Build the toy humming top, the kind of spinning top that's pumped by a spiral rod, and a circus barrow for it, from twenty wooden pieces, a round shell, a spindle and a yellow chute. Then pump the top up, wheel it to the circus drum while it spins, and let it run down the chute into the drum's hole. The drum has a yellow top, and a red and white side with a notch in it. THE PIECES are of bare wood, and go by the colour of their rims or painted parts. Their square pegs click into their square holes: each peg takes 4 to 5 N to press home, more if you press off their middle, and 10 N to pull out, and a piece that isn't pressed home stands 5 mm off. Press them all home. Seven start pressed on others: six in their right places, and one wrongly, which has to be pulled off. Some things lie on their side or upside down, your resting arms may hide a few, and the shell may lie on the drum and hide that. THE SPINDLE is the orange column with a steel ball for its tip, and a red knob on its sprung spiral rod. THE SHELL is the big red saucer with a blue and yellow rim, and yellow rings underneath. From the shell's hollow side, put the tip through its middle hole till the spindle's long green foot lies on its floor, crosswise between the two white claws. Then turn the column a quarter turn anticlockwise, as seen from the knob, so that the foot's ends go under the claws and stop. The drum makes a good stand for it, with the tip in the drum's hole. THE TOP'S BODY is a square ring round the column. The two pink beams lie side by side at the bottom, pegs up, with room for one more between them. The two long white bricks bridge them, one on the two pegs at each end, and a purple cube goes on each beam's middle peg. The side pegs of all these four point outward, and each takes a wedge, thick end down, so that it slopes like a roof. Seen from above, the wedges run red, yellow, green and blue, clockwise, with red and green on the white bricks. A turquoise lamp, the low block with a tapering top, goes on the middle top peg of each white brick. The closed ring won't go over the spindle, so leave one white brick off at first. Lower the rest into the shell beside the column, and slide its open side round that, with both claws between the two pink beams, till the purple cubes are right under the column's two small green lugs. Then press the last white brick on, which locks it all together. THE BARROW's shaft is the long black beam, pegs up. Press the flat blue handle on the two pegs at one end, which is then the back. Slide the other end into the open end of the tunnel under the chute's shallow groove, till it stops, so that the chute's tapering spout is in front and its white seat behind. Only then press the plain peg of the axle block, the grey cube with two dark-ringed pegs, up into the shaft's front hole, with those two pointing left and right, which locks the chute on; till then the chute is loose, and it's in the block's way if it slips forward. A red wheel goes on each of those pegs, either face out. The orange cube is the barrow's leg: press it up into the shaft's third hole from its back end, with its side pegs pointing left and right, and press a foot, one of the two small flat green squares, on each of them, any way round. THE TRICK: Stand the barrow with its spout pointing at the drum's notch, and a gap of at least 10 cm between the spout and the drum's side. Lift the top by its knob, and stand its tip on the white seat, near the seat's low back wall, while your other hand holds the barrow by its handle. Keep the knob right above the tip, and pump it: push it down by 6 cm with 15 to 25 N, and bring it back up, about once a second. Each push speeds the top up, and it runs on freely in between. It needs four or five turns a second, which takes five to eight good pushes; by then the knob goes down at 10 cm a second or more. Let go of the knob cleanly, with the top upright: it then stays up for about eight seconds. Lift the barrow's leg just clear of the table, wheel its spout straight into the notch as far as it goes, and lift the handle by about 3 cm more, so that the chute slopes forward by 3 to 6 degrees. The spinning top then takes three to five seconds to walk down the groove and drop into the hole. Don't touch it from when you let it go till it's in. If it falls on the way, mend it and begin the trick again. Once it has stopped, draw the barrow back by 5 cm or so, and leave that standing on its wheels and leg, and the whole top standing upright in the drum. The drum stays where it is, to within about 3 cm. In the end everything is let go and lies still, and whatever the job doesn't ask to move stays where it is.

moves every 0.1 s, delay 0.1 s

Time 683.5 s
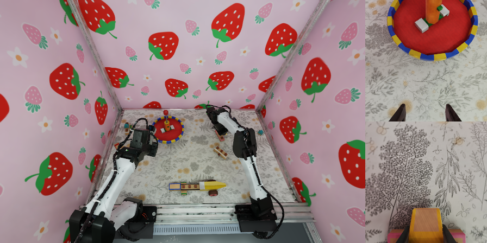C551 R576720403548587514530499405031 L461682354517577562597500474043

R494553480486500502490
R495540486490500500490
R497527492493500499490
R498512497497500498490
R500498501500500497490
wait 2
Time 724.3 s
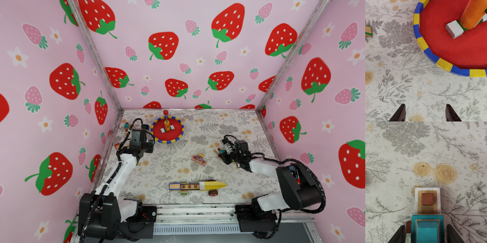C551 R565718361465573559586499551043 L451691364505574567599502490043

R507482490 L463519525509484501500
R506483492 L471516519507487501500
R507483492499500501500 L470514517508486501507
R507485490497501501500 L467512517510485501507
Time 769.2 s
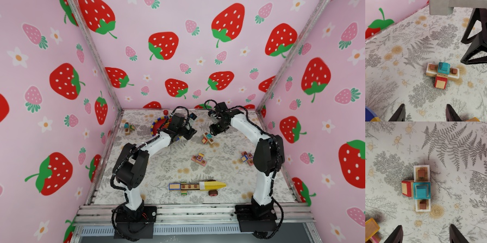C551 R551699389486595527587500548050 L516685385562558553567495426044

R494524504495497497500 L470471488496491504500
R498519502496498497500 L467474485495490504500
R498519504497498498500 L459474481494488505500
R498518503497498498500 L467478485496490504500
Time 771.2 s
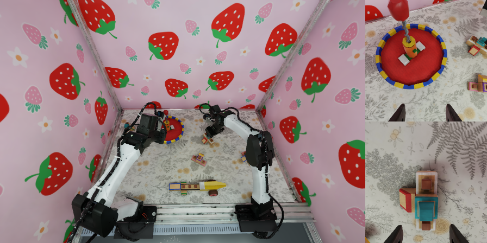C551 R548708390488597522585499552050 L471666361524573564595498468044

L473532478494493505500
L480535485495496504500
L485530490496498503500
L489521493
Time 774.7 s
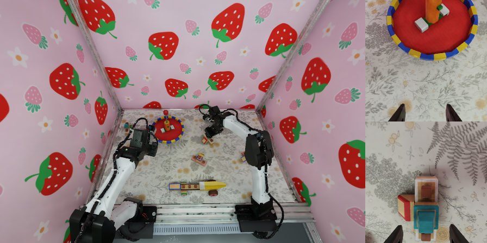C551 R547712392486596523586499552050 L461682354517577561597500474044

R500516499
R500515499
R500516499
R500516499
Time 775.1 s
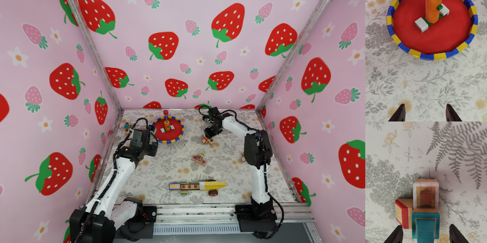C551 R547714393486596524586499552050 L461682354517577561597500474044

R501514498
R501511498
R501509497
R501508497
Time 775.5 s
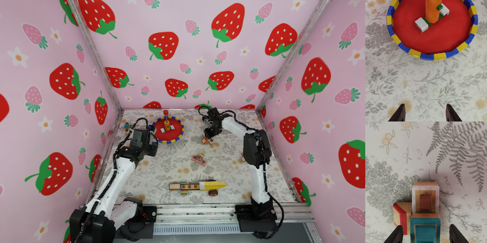C551 R547716393486596524586499552050 L461682354517577561597500474044

R501508497
R502509497
R501508497
R501506497
R500502499
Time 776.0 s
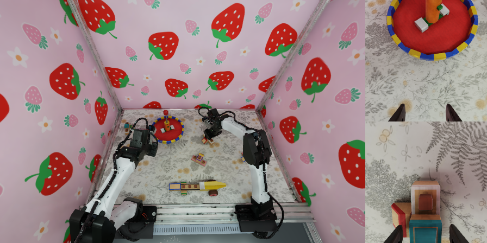C551 R547718393487597523586500551050 L461682354517577561597500474044

hold
hold
hold
R500499500501500500460
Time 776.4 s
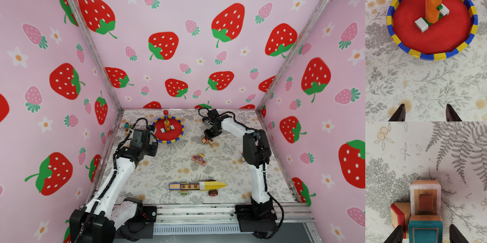C551 R547718392487597522586500550050 L461682354517577561597500474044

R500499500501500500460
R500499500500500500468
R501499500500500500470
R501499500500500500470
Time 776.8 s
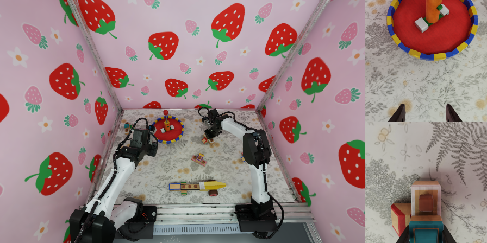C551 R547718393487596523586500550030 L461682354517577561597500474044

R500499499500500500470
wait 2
R501492499
R501485499
R508484499500504500490
R515482498499509500490
R525480498499515500490
R536478497498521500490
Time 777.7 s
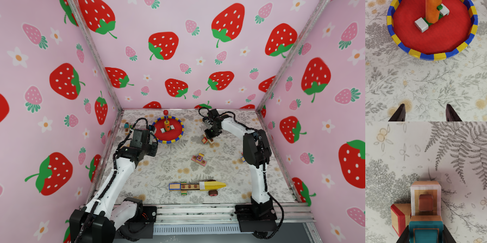C551 R549718392487597522589501546030 L461682354517577561597500474044

R543476496499525499490
R544474495500527499490
R541472494501527499490
R539472494502527500490
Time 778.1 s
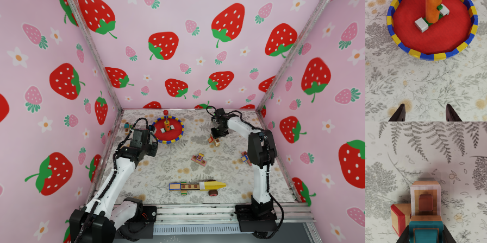C551 R561716391494598520597502523030 L461682354517577561597500474044

R539474494502527500490
R540475492502527499490
R540477491502527499490
R540477489502527499490
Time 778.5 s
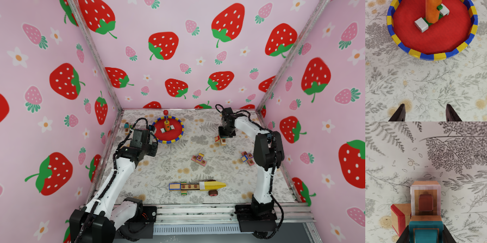C551 R573713388499598520600502497030 L461682354517577561597500474044

R539478488502527499490
R539478487503527498490
R538479486503527498490
R538480485503527498490
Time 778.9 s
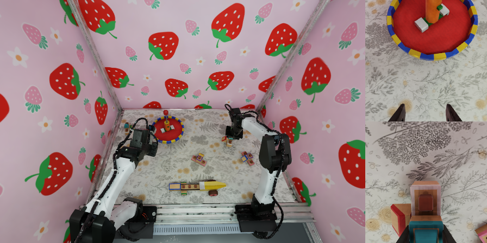C551 R584710384505598519596501471030 L461682354517577561597500474044

R537481484503527498490
R537482483503527497490
R536483481502527497490
R536484481503527497490
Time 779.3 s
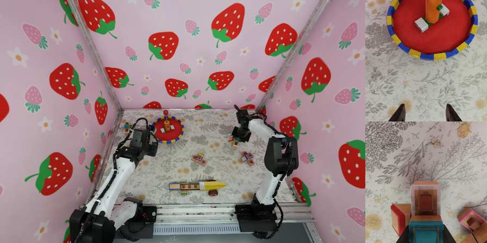C551 R594709379510598517585500447030 L461682354517577561597500474044

R535485480503527496490
R532487480503525496490
R525487485503520496490
R522488488503517496490
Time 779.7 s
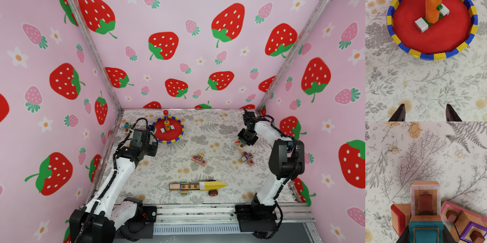C551 R603708373515598514569499428030 L461682354517577561597500474044

R519489489503515496490
R518490489503513496490
R517489491503511496490
R514488495503508496490
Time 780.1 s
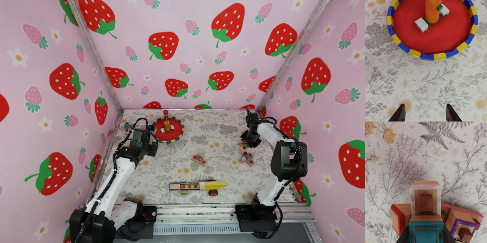C551 R606709370517598511560499420030 L461682354517577561597500474044

R513490497503507496490
R512492497503506496490
R512494496503506496490
R512493496504506496490
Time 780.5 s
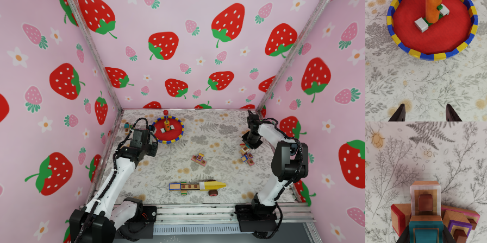C551 R608710369518598510556498417030 L461682354517577561597500474044

R511491499504505496490
R509488501504504496490
R508487503504502496490
R508487502504502496490
